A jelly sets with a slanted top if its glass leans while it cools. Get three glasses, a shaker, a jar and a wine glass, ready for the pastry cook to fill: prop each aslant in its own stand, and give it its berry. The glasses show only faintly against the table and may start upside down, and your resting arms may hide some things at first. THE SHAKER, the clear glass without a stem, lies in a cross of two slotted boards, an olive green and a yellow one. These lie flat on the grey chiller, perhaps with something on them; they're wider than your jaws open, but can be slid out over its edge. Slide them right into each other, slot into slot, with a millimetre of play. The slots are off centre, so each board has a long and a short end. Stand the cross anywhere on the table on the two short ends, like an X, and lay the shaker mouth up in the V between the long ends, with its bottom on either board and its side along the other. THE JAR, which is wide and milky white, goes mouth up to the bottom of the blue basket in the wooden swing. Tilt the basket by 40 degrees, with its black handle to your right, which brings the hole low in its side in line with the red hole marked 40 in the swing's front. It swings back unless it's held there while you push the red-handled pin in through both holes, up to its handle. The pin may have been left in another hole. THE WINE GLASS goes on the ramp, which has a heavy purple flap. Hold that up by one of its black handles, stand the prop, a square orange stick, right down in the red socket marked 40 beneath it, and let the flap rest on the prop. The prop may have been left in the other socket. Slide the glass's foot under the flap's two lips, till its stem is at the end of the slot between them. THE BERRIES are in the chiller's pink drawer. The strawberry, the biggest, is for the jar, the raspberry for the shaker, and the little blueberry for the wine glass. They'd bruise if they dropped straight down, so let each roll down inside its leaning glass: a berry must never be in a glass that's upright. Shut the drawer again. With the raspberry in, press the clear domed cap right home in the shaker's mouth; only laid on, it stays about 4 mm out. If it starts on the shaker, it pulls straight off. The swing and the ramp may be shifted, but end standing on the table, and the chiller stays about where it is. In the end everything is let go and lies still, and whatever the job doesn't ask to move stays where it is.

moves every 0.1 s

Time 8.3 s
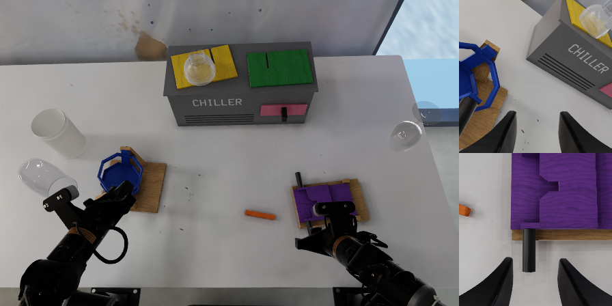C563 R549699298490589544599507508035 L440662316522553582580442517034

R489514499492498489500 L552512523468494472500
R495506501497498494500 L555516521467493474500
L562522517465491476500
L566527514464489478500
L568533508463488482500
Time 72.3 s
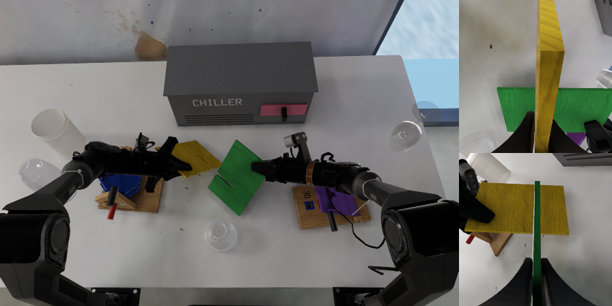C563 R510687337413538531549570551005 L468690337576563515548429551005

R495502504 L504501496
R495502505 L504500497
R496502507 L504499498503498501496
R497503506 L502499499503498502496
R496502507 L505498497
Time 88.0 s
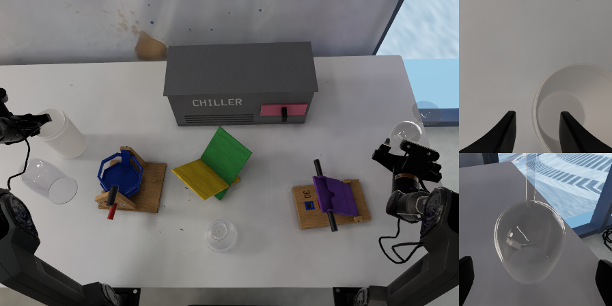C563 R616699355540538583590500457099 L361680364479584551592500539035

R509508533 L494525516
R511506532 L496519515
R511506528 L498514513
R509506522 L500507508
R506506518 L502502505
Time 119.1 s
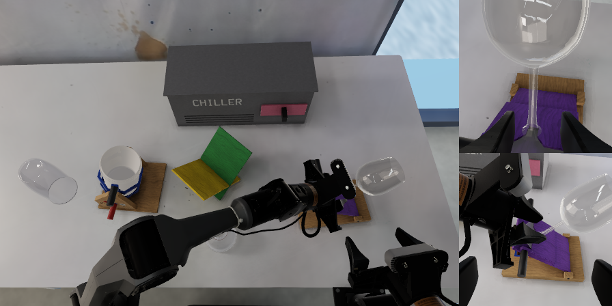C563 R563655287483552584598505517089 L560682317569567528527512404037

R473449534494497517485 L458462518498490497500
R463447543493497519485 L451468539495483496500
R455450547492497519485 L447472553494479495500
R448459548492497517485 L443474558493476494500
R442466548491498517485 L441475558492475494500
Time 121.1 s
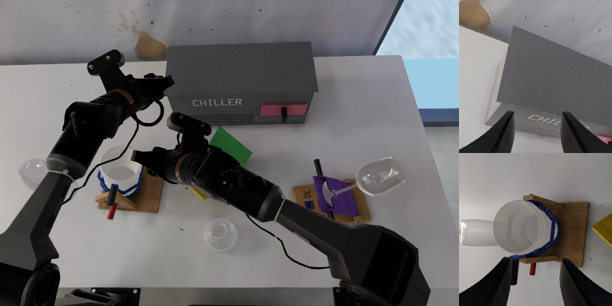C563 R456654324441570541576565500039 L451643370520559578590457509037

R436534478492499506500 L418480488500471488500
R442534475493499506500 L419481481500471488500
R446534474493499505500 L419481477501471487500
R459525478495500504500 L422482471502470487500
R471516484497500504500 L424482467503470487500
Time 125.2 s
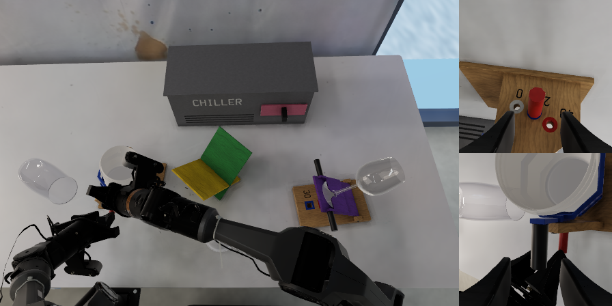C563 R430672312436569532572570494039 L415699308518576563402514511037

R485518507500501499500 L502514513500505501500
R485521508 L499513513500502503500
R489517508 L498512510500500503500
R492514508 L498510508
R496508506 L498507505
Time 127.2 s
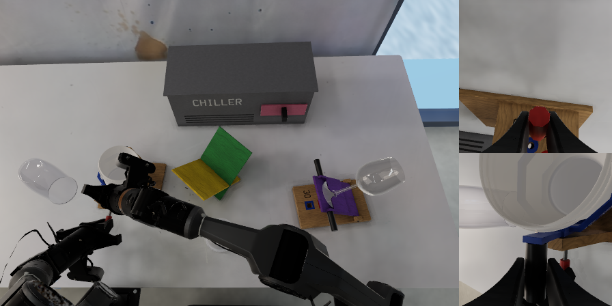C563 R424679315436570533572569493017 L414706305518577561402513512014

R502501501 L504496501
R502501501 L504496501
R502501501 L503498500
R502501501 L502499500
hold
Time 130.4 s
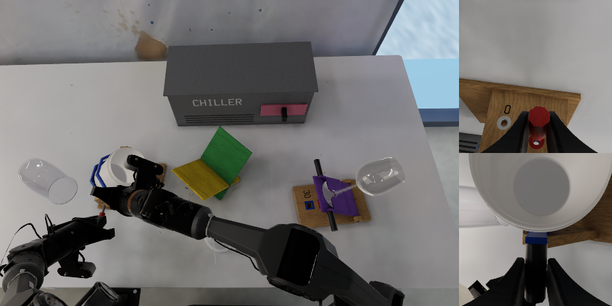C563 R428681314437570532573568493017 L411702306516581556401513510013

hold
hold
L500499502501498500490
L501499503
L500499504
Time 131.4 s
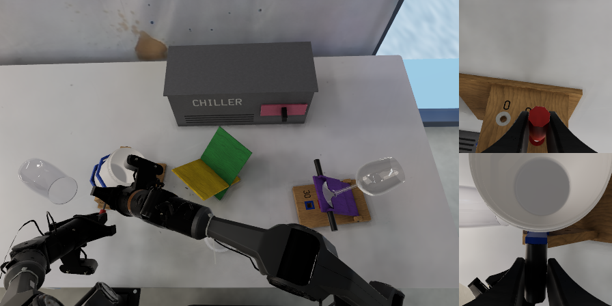C563 R428681314437570532573568493017 L411701307515581557401512509013

L501501506
L500501507
L500500508
L500500509
L500500507
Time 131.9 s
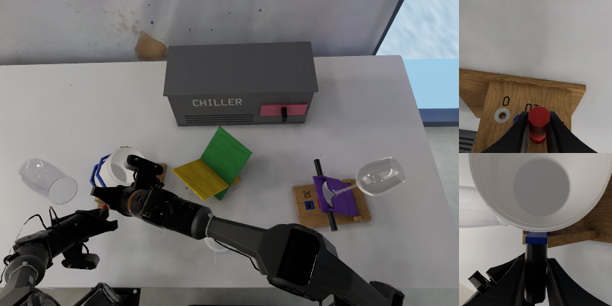C563 R428681314437570532573568493017 L412702311515581557401512509013

L500500507
L500500507
L500500505
L500500505
L500500505
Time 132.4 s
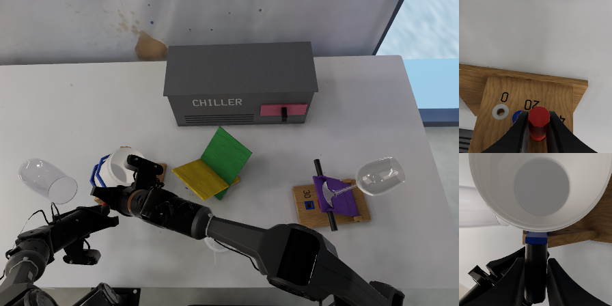C563 R428681314437570532573568493017 L412702313515581557401512508013

L500500504
hold
hold
hold
R500500499500500500521 L499500501500500499521
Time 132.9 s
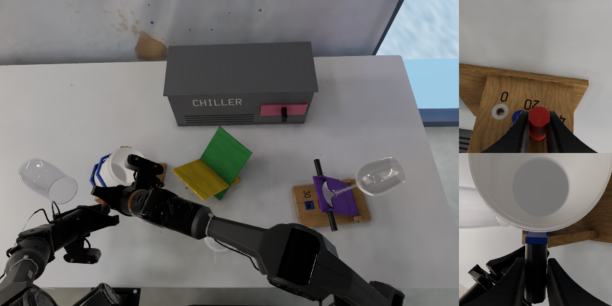C563 R428681315437571533572568492021 L412702313515581557401513508015

R500500499500500500521 L499500501500500499521
R498499496501498500512 L500499501500500499516
R494498488502496500500
R493498487502496500500 L502500499
R494497489502496500500
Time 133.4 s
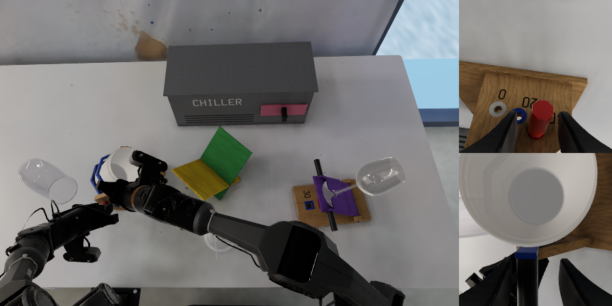C563 R430682317438571534573568490037 L412702314515581557401513508033

R496497492501497501500 L501500499
R506489492 L499491492
R515480489 L496481485
R526475502503501499500 L495476482
R534473517505502498500 L496476481
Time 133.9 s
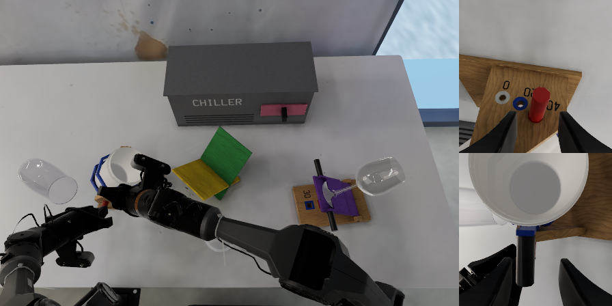C563 R434677314438571533574567493037 L411696310516581557401514508033

R543481541509503494500 L498485487
R551491559511504490500 L500493493
R558497567512505487500 L497496499498506507540
R561499566512505486500 L493495503497512512540
R564500561511505485500 L488493506495521520540
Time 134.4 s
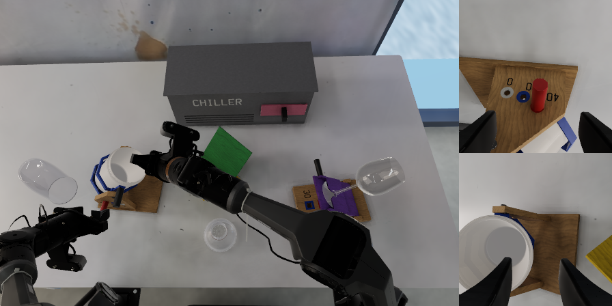C563 R452674334448572545581559499037 L410693308516582555401511513067

R566500558511505485500 L483493507494527526532
R569502554510505484500 L479493508493531530519
R571504551509504484500 L477493509492532531507
R573507547508504483500 L477493509492533532500
R575509544507504483500 L477493510492534532500
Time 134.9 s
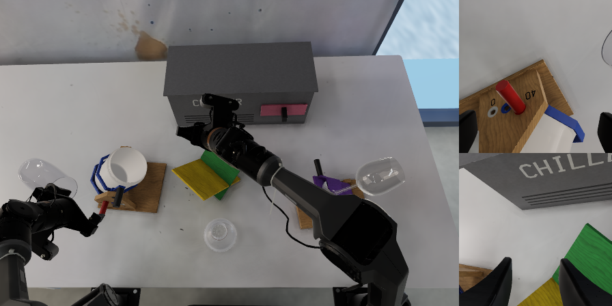C563 R482676357468575558592539501037 L403689312504592539420479557099

R576511539507504483500 L477492510492534532500
R577512536506503483500 L476491512493534532500
R577514532506503483500 L476490512493535532500
R577515528505502483500 L476490513493535532500
R576515522504501484500 L477489514493535532500
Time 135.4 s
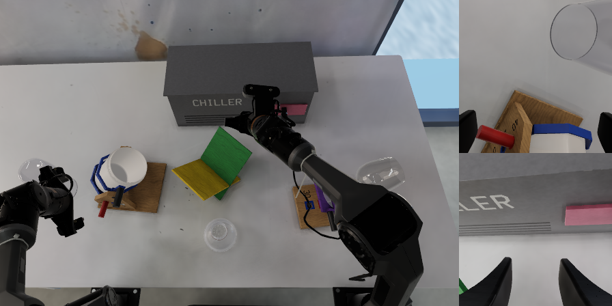C563 R510682369487576563599517499037 L396687314485594531462465586099

R575515518503501484500 L478488515493536532500
R559511512502500488500 L478487516493536531500
R544506508501500491500 L479487516494536531500
R523501505501500496500 L479487517494536531500
R511498503 L481488517493537531500
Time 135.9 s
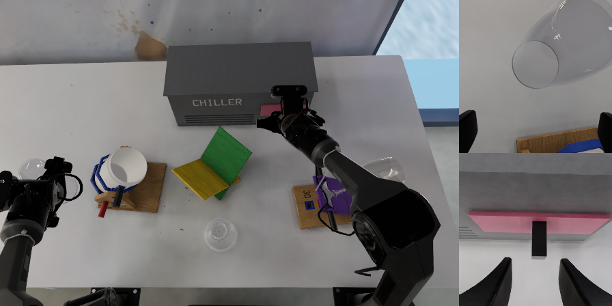C563 R533688373500577564600500500037 L387682320461585535524473593099

R504497502 L482489514492536531500
R503496502 L483490513492536530500
R503496502 L487492512494529524500
R503496502 L491492511496524519500
R503497501 L495494507498514511500
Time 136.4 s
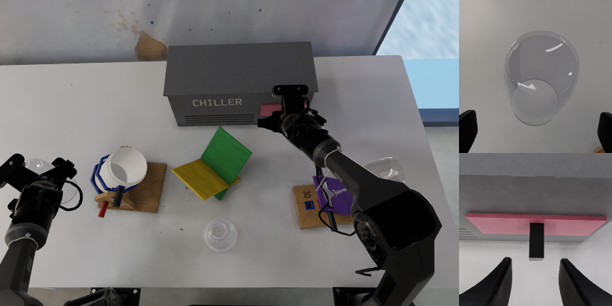C563 R534688373500576565600500500037 L381679324450574544563497577099

R501498501 L499496504500508506500
L501498502501505503500
L502499502501504502500
L502498502501503501500
L502497503501503501500
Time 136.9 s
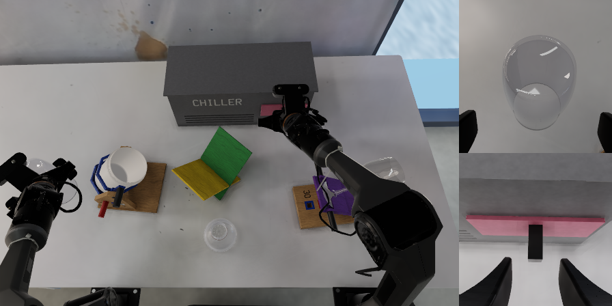C563 R534687373500576565600500500037 L380679324449573545567500575099

L501498502
L501499501
hold
hold
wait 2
R500508506 L493507504
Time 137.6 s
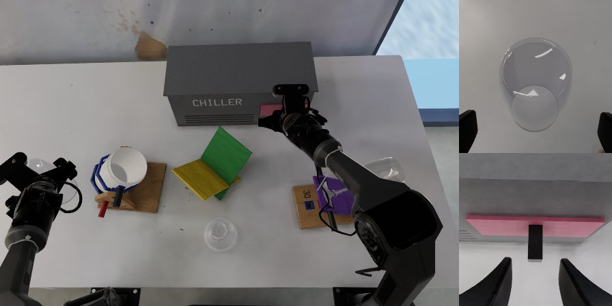C563 R534687374500576565600500500037 L381678325450572547568500573099

R500516512 L486514509
R500521517 L481522514
R499524519 L480526516
R499520516 L481525517
R499515514 L482523517
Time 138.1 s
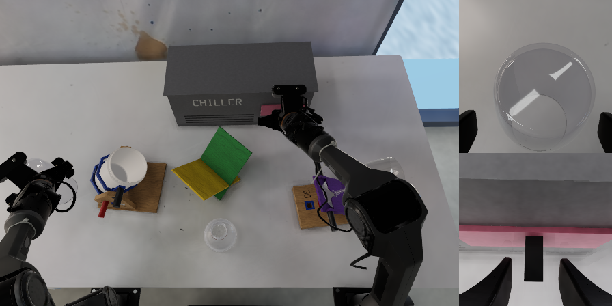C563 R534694379500576565600500499037 L374687329450573546568500573099

R499509509 L486517515
R499505506 L488512513
R499503503 L492505509
R499502502 L494502506
R499502502500500500492 L496499504501499501492
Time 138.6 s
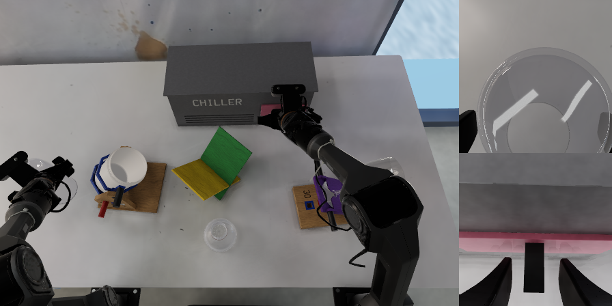C563 R534696380500576565600500500037 L371691332450573547569500573099

R499502502500500500492 L497499504501499501492
R499502501500500500485 L497499503501499501485
R500501500500500500485 L498500503500499500485
R500500500500500500485 L499500503500499500485
R500500500500500500488 L499500502500500500485
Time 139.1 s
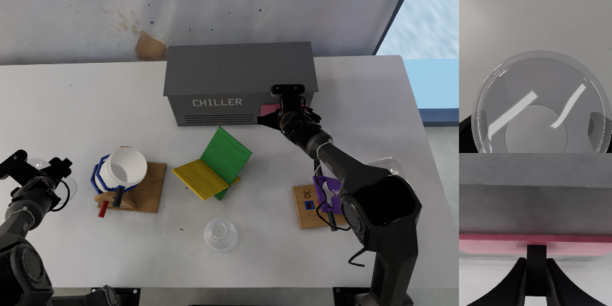C563 R534696381500576565600500500014 L370691333450572548569499573083

R501500500500500499491 L499500500500499500492
R501500500500500500495 L499500499500499500492
R500500500500500500495 L499500500500499500492
R499501488500500500495 L499493499
R498501477 L500486499
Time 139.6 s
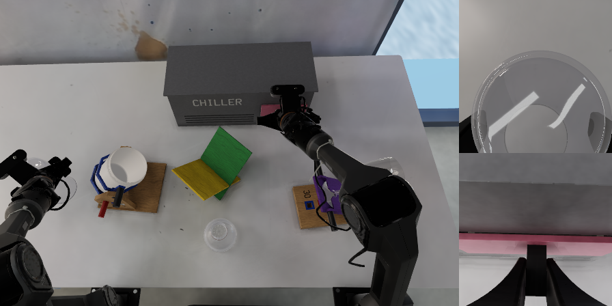C563 R534696380500576565600500500014 L370691333450573547568499573083

R499502464 L500479499
R500502457 L499471500
R500502455 L500469500
R500502454 L500470500
R501502460 L501479500
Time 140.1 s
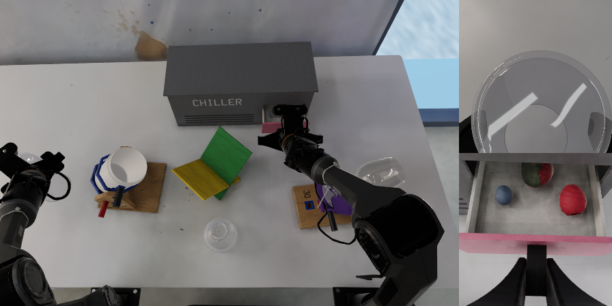C563 R534696364500575566600500500014 L370683333450574545567500574083

R501502465 L501487500
R501501477 L501491502
R501501487 L500492502
R501501493 L500492502502501501490
R501501494 L500492502502501501490
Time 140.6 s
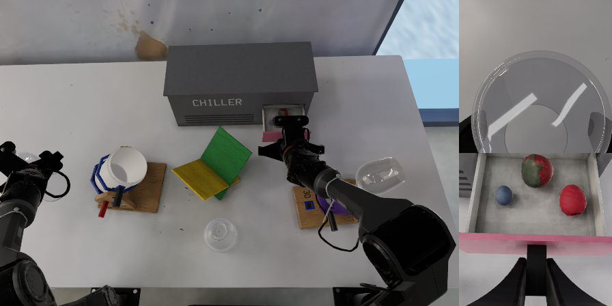C563 R534696358500575566600500500014 L370682333450574545567500574083

R501501494 L500493502
R501501494 L500495501
R501501495 L500498501
R501501497
R501501498
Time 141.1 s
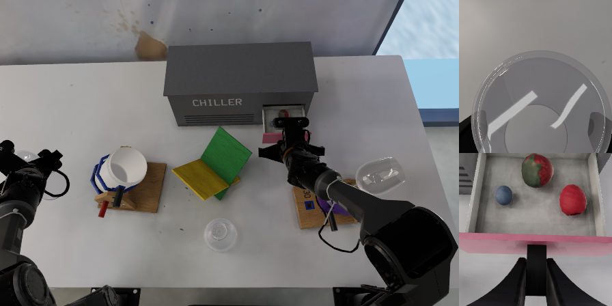C563 R534696357500575566600500500014 L370680333449573546567500574083

hold
hold
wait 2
R500501500499500500527 L503489507502501501490
R500500500499500500527 L506477513503501501490
R500492494500500499517 L513459521504501500490
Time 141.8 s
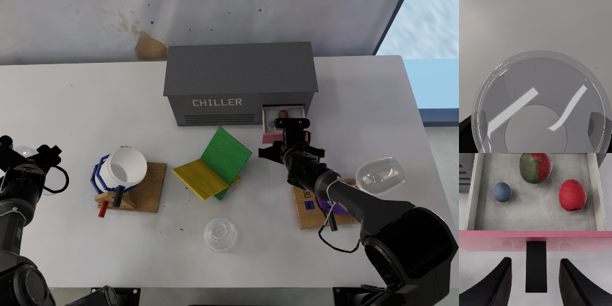C563 R534697356500576565600502498038 L371676336449571549568498573083

R499484488 L520448524504501499490
R500479486 L530444522504502497490
R500480485 L537445520503504495490
R496477496504495500540 L544448515502507492490
R490474506508492502540 L549451512502510491490
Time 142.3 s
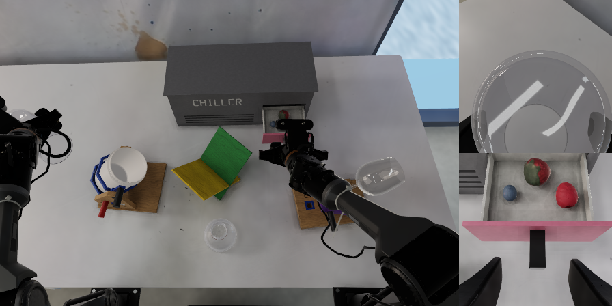C563 R533689352499574567600503499063 L384652346456570557572489569083

R478459513516484506540 L557458507501513490490
R465446516521478509527 L563464505501516489490
R454436509523471511514 L569474503501519489490
R449434500522467511500 L572481502502521489490
R445442487519462508500 L575492499502522488490
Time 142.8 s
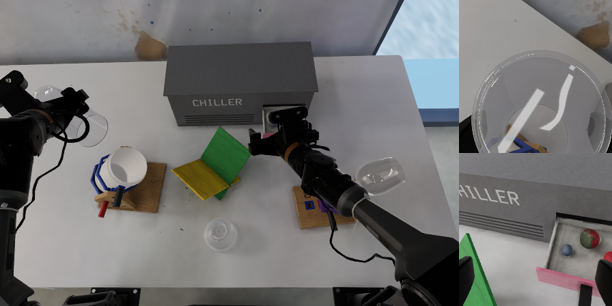C563 R521671355471556578596512527098 L408639349479572566582476552083

R443451478516459504500 L576498497502522488490
R441466471512457501500 L576506493502522488490
R442476468510456498500 L576513490502521487490
R442483470512456499500 L572515487502520487490
R442489475513457501500 L570514484503519487490
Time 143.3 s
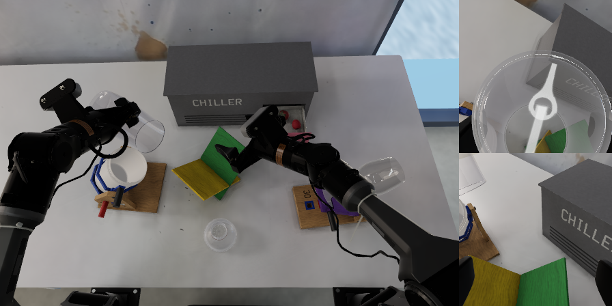C563 R497657345429542556565509576098 L439641346512571570588460525083

R446490479517460504500 L554510486502515489490
R450488482519463508500 L540507488502510492490
R463486488517472509500 L522504493501506495490
R473486492515479509500 L510502497501502498490
R485489497510488506500 L504502500
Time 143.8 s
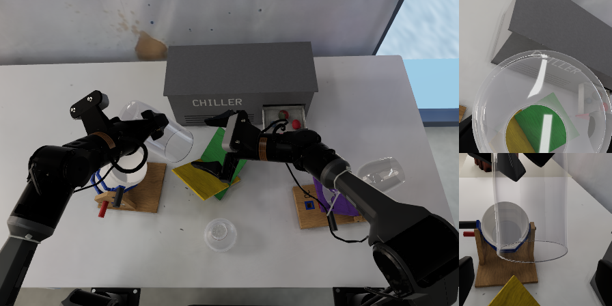C563 R479655337407527523522494597098 L454643342530567568586451511083

R493492500506494504500 L502502500
R497494502504497502500 L500502500
R498495503503498502500 L500502500
R498496504503499502500
R498496504503499502500
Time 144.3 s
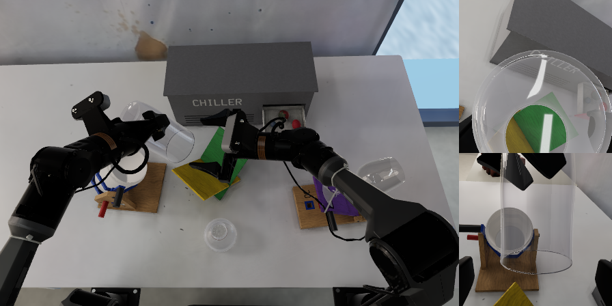C563 R478654337405525521519492598098 L454643342530567568586450511083

R499497503
R499497501
hold
hold
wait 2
R489503501
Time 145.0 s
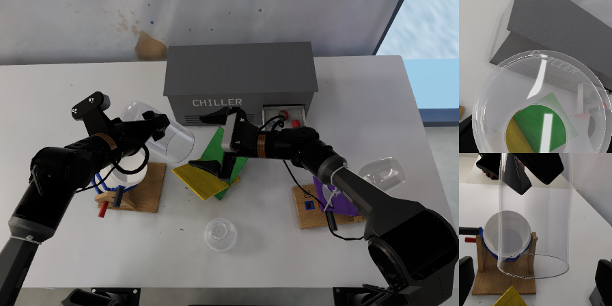C563 R477653337405523521519491598098 L454643342530567568586450511083

R479505502500499500500
R470507505
R466509506
R469510507
R472509507
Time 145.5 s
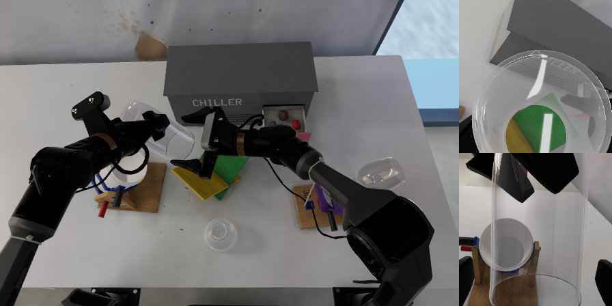C563 R466656339404522519517491598098 L454643342530567568586450511083

R478507506
R482505505
R489503503
R495502503
R498502502499501500492
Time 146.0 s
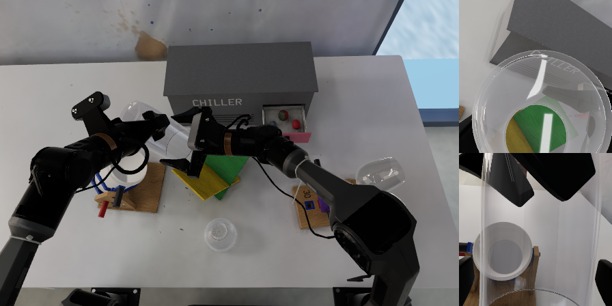C563 R461657340404523519517490598098 L454643342530567568586450511083

R499502501499501500492
R499501501499501499485
R499501500500501499485
R500501501500501499485
R500501501500501499485
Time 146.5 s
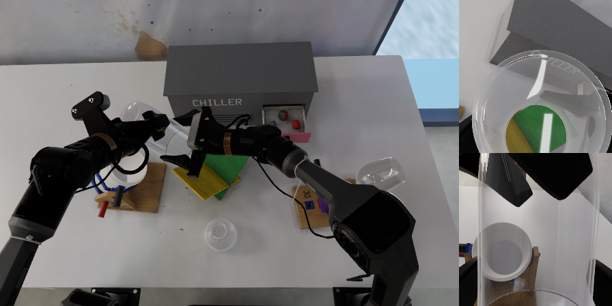C563 R460657341404522519517491598084 L454643342530567568586450511083

R500501500500501499492
R500501500500501499492
R499500499500500500492
hold
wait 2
L500500501500500500518
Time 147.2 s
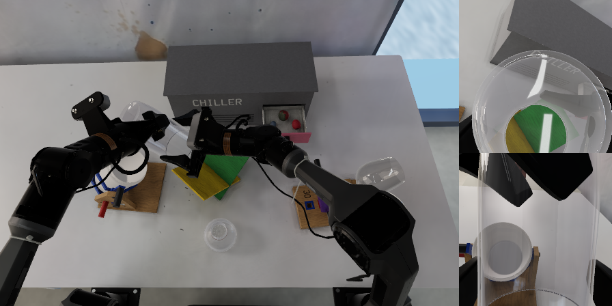C563 R460657341404523519517491598084 L454644342530567568586451511083

L500500501500500499518
L500500500500500499512
R501498499
R501498499
R501498499
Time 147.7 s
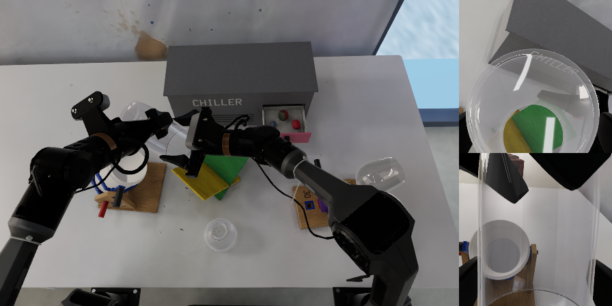C563 R460658341405524521519490598084 L455643342530566568586450511099

R500498498
R500499498
hold
L495494492
L491487485
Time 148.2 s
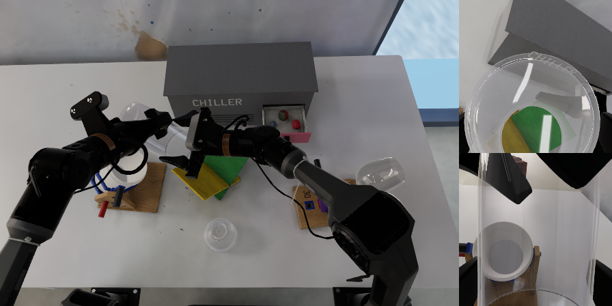C563 R460658340405523519518491598084 L454643341530566569586449511099

L488478474
L487472468
L490473471
L492478476
L496488485
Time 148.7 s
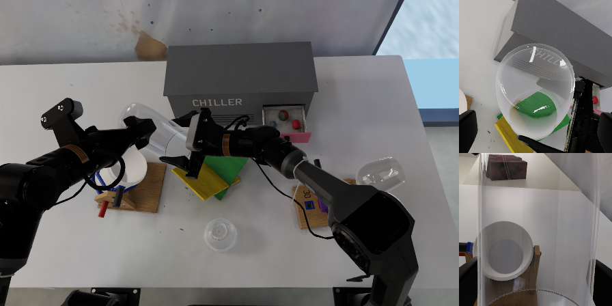C563 R460658340405523519517491598084 L449633331530566569585449511099

L498494492
L499498496
L500498498
L500498498
L500498498
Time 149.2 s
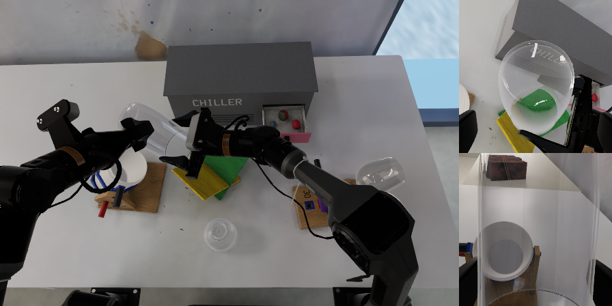C563 R460658340405523519518491598084 L449632330530566568586449511099

hold
hold
hold
hold
hold
R501492511499506502490 L488495498501500507492
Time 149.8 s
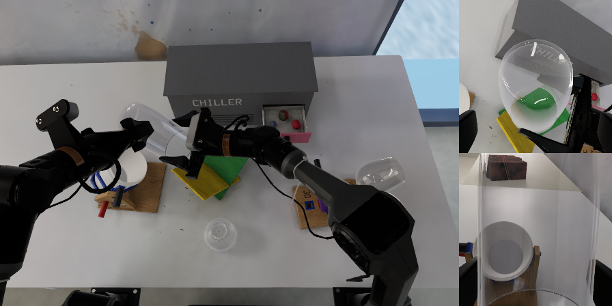C563 R460658340405523519518491598084 L449631329530567568586450511097

R501484522498511504490 L475490496502499513492
R505472540496521508490 L453492489501498523485
R508461553495528511490 L437496483500497531485
R514457558491532513490 L438523478496498531489
R519457556489532514490 L447547477494499527500
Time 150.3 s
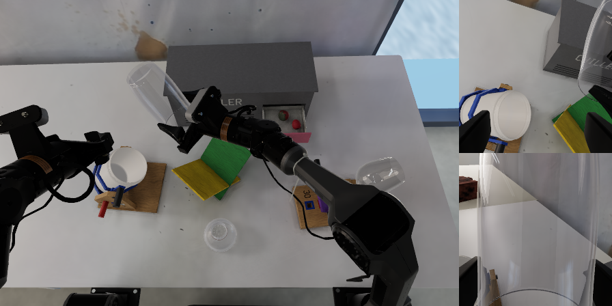C563 R463648358413515547547502588084 L430631323507572569597478513076

R523462549486531514490 L458564477492500522500
R526466543484530514490 L464568479492501519500
R526471535482527515490 L473552484495501515500
R526475528480525515490 L480538488497501512500
R524482519477522515490 L488520495499501507500
